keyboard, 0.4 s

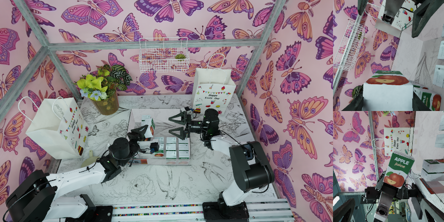R 17 676 454, -100 1 7, 1 100 -5, 92. L -93 695 435, 53 15 84, 24 92 -32, 50. Camera 919, -1 78 62, 100 1 0

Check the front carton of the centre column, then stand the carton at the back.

R> i1 q1 L> w1 i5 j8 x11
